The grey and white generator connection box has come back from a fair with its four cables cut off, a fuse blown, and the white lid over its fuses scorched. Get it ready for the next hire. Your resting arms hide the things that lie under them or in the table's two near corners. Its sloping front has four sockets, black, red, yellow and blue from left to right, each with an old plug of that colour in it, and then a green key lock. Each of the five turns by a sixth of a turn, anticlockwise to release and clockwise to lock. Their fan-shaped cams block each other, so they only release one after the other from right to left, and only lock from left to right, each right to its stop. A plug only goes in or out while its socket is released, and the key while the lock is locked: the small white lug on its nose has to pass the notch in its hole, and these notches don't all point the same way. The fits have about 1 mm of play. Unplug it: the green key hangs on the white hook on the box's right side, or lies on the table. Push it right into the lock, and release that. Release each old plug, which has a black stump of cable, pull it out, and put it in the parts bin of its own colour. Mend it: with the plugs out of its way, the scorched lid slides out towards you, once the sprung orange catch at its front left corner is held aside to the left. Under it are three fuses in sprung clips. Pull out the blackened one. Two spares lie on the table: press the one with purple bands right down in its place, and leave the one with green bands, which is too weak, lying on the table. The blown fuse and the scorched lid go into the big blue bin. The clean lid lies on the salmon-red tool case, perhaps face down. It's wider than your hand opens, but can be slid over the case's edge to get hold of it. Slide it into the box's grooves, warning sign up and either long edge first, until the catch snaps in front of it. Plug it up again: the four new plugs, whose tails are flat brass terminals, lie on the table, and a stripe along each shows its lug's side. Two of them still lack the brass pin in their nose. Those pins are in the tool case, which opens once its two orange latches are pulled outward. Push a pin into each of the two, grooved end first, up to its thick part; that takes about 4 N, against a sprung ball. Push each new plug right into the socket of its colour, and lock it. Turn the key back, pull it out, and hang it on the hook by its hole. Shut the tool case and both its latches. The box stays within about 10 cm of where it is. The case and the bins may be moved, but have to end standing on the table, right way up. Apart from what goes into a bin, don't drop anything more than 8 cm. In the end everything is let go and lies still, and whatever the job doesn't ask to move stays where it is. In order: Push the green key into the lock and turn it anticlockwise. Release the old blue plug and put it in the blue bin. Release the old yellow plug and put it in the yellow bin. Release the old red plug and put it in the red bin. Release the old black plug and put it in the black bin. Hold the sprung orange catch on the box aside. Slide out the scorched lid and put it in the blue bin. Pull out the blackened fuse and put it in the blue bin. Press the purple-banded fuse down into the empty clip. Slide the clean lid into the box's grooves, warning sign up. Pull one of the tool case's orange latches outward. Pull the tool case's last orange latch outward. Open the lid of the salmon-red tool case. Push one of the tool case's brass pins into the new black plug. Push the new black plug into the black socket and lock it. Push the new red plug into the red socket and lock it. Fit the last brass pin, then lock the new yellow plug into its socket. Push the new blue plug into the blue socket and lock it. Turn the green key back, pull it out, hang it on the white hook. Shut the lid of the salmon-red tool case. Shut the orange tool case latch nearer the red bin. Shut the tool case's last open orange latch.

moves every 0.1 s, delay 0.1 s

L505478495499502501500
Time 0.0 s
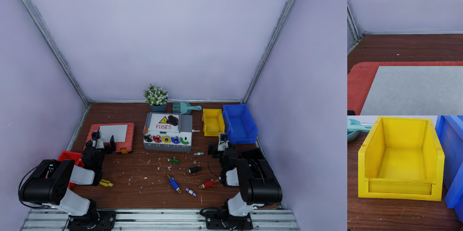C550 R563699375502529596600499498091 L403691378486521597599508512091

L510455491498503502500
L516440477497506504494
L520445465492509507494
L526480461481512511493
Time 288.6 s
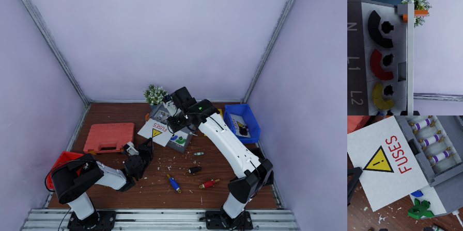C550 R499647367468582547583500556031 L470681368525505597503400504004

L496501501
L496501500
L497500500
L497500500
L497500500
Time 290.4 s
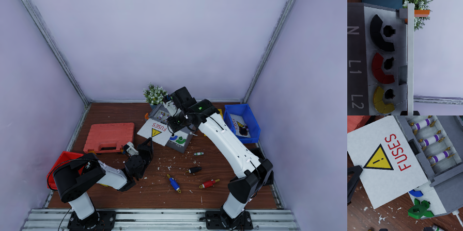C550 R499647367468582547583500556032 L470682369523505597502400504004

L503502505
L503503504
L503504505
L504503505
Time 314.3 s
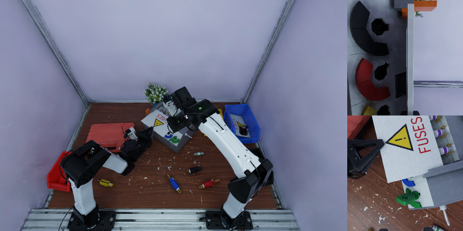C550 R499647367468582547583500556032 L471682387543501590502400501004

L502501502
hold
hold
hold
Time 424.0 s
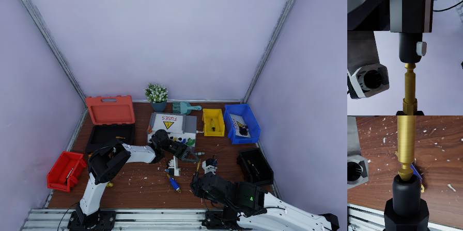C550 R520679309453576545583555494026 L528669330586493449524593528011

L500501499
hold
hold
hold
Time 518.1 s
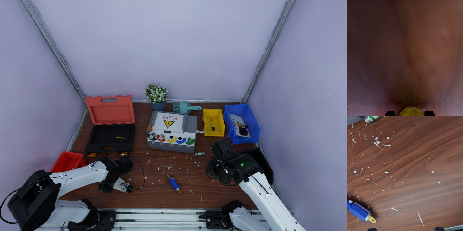C550 R543679323492594532588521458049 L416715321458590512471500404026

R499507510505489491500 L511470491
R497507511506487490500 L507470482498492498490
R494508511507485489500 L506469474497486497490
R494507509506486490500 L507473476498487496490
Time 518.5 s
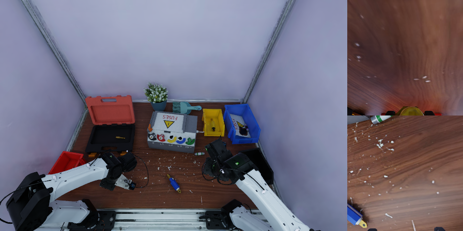C550 R542681326496593535594515471049 L421705321459590514471502404026

R493507511507485489500 L510481479498482494490
R492507512508483487500 L510491479497477493490
R489509512509480485505 L514495482497473492490
R488509513509479485505 L518497484497472491490
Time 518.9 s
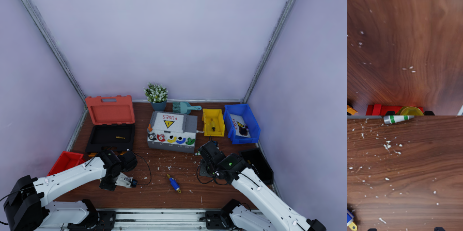C550 R538683328498592539599507488050 L424699318462592509486504401026

R487508513510479485500 L520499486497471491490
R486507512511479485500 L522500486497471490490
R485506511512478485500 L523501487497471490490
R485505511512479485500 L523501488497471490490
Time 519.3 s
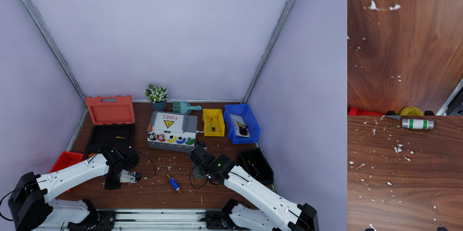C550 R533686330502589545599492511053 L430698316468595499512503401026

R484505510512479485500 L524501489497470490490
R483505508513479484500 L526501491496470490490
R483505507513479485500 L527501492496470490490
R483505507513480485500 L529501493495470491490
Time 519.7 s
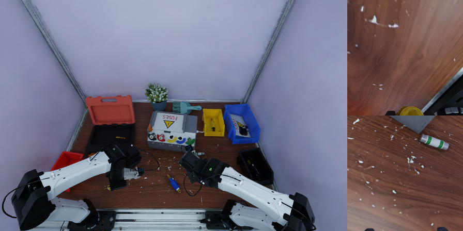C550 R526687331502585553592477533053 L435698314477597490536500407026

R483504506514480485505 L529500494495470491490
R482503504514480485505 L530499494494470491490
R481503502514480485500 L529498495494469492490
R481502501515481486500 L529498495493469492490
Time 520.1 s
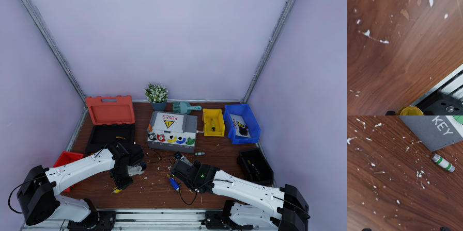C550 R519689330500579561578462550058 L442698313486597482559494419026

R481502500515481486500 L529497496492469493490
R482502499515481486500 L530497496491470493490
R481501498516482486500 L530496496490470494490
R481500496517482486500 L530496496490470494490
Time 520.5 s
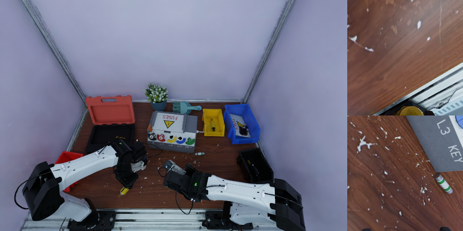C550 R512690328495572569560446560058 L449698313496597474577487438026

R481500494517482486500 L530495496489470495490
R482499493517482487500 L529494497489470495490
R483499491518482487505 L530493498488470496490
R483499489518482487505 L529493498487471496490
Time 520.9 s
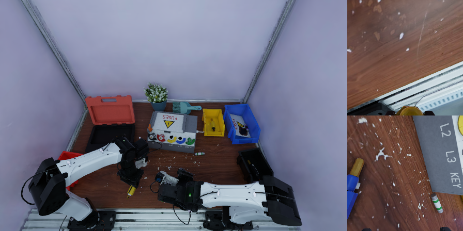C550 R505691324488564576538432563059 L456697313506594467590481461026

R484498488519483487500 L529493498485471497490
R484498488519483488500 L529492498484472497490
R485497486520484489500 L529492498483472498490
R486496484520484489500 L530491498483472498490
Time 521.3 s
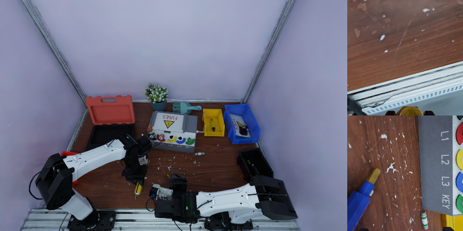C550 R498691318478554581515420558062 L462696313515590460597478487026

R486495482521484489500 L530491498483472498490
R487495482521485490500 L530491499483473498490
R490495481522485490500 L530492499483473498490
R492495482521487491500 L530494500483475498490
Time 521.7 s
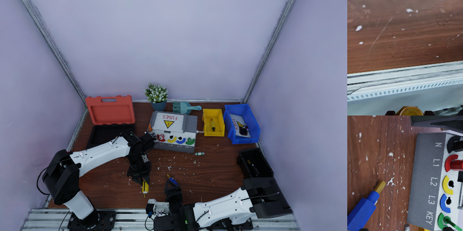C550 R492691311467543584496411545062 L469694314525585453597479513026

R496494487518491494500 L525495499485480498490
R497494492515494496505 L524497500487484498490
R499495495513496497505 L522499500489487498490
R500496495511496497500 L520501500491489497490
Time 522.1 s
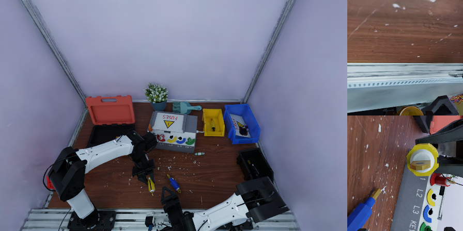C550 R490691305459534584485406531066 L475695315532580450593483532026

R501497496510497497500 L518501499491490497490
R501498497509498497500 L517500498492491497490
R501498498508498498500 L517501497492492498490
R501499498508498498500 L516501497492493498490
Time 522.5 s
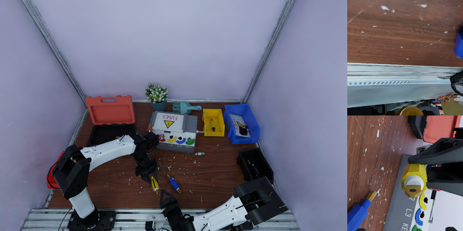C550 R488690302455530584481405524067 L478696316536578449590484540026

R502498498508498498500 L516501497492493498490
R502498499507499498500 L514499497493495497490
R502499501506500499500 L512497496495496497490
R503499503505501499500 L510495495495498497490
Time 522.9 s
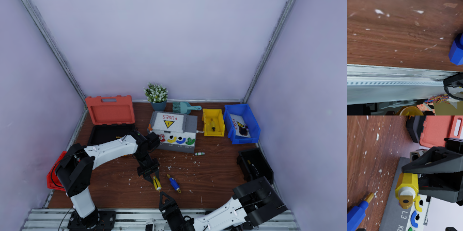C550 R488690300453528584479404520067 L480698317538577449588487545026

R503499503504501499500 L509495495496498497490
R504499503504501499500 L508495494495499497490
R504500503504501499500 L507496494495499497490
R504500503503501499500 L506497494496499497490
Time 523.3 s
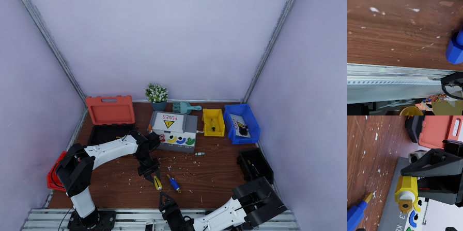C550 R488689301453527584478404519067 L481697317539576448588486546026

R502500502 L504498496497499498490
L502499498
hold
hold
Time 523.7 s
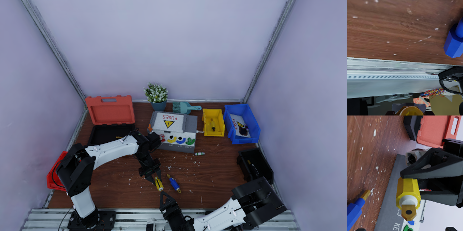C550 R489689301454526585478404517067 L482696316541574446587486547026

hold
hold
R498501503
R497502505500501500500
R496502507
